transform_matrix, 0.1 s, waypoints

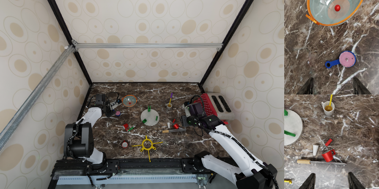R 245 -234 171, 52 7 -85, 14 -99 0, 52. L 377 279 96, 53 -22 -82, -77 -54 -35, 59. Camera -120 66 885, 63 -2 -77, -2 -100 1
right matrix: 0.842 0.137 0.522 0.245 0.115 -0.991 0.074 -0.234 0.527 -0.002 -0.850 0.171; gripper: 0.052
left matrix: 0.363 -0.767 0.528 0.377 -0.815 -0.537 -0.219 0.279 0.452 -0.351 -0.820 0.096; gripper: 0.059

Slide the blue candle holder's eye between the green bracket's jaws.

right matrix: 0.839 0.133 0.528 0.244 0.112 -0.991 0.072 -0.234 0.533 -0.001 -0.846 0.176; gripper: 0.050
left matrix: 0.312 -0.858 0.408 0.369 -0.884 -0.419 -0.206 0.275 0.348 -0.296 -0.889 0.091
